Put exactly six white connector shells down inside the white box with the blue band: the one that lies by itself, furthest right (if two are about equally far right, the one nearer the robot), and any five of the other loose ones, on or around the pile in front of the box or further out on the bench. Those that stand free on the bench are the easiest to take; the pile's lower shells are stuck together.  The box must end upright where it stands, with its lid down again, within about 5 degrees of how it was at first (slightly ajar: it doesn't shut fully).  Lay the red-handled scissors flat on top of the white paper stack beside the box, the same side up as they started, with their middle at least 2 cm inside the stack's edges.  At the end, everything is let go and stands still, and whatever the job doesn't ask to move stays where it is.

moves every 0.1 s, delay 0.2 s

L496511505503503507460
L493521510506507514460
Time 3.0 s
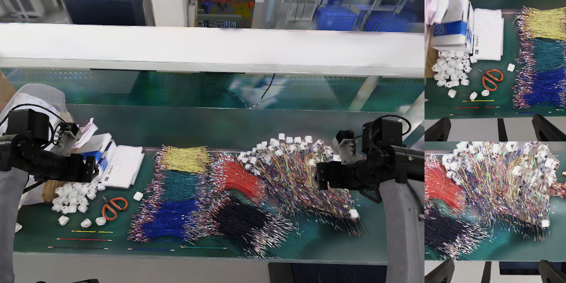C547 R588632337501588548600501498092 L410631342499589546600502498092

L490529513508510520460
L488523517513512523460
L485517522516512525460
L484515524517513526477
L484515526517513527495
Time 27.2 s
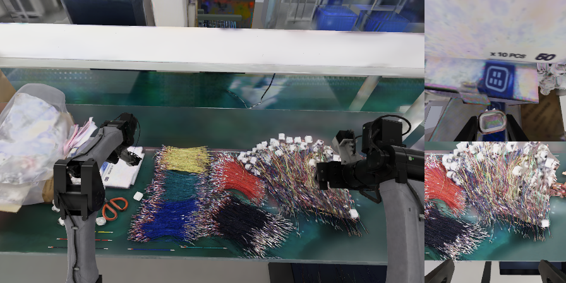C547 R588632337501588548600501498092 L395679394431570519486514402033

L491479509498504510500
L492479507499503509500
L492479504499502508500
L493479503499502507500
L493480502500501507500
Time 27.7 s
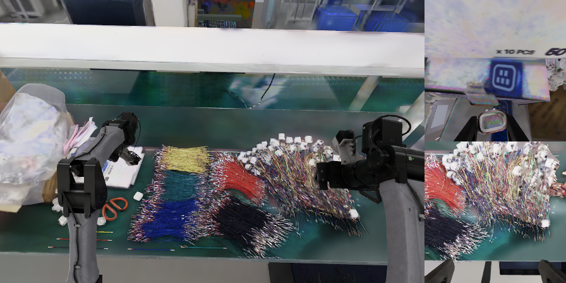C547 R588632337501588548600501498092 L394679396430568520482510402033

L494480501500501507500
L494481501500501507500
L494483501500501506500
L495488500500501504500
L497492499
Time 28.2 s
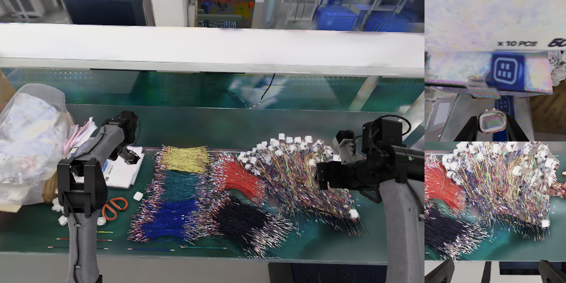C547 R588632337501588548600501498092 L393676397427566520481509402033

L499494500
L500495500
L501496500
L501496500
L501496500
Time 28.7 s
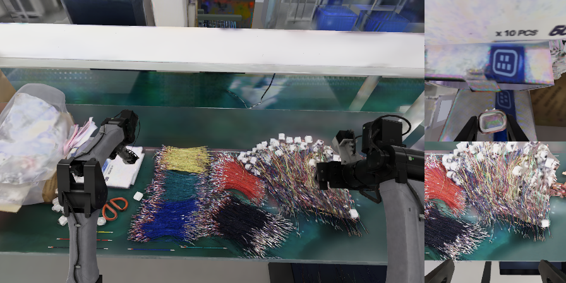C547 R588632337501588548600501498092 L392675397426564520480507402033

L500496500
L500496500
L500496500
L501496500
L501496500
L501497500
L500497500
L500497500
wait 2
L501502501
L501503501
L491510509500498500500
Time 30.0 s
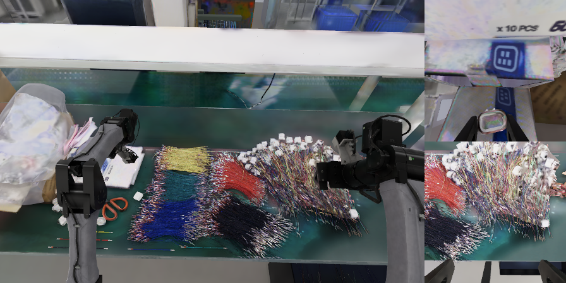C547 R588632337501588548600501498092 L392674397426563521480509402033

L481517518500497501500
L483517518
L474533517496498500500
L470543516493499500500
L476539516494500499500
L477539516496501496500
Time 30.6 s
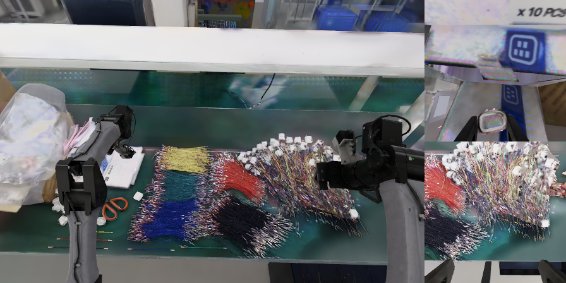C547 R588632337501588548600501498092 L387673401425562522482512402033

L480537514497502493500
L483534514498503493500
L485536513497502491500
L488538513497503490500
L491538512497503489500
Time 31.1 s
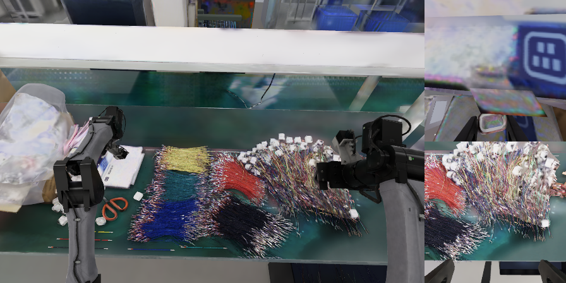C547 R588632337501588548600501498092 L378679404428566520484511402033

L494538508496503490500
L495535508496502491500
L496535507496502491500
L497536505495502490500
L497537501494502490500
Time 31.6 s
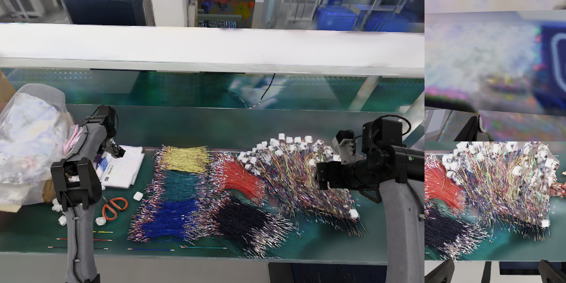C547 R588632337501588548600501498092 L375683408434572522484515403033

L496537500493502490500
L498535498493502492500
L499532498493502494500
L500530497493501496500
L499529497494501497500
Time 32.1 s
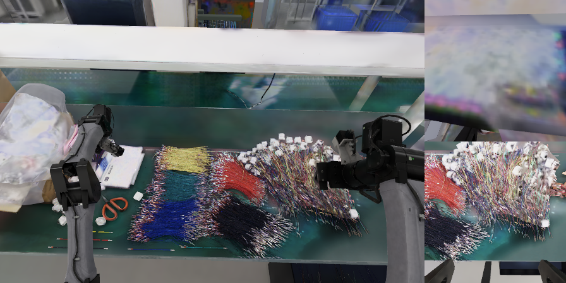C547 R588632337501588548600501498092 L374685409441577524484518403033

L499529498494501497500
L499529498494501497500
L498527498494501498500
L499518498496500499500
L500504500
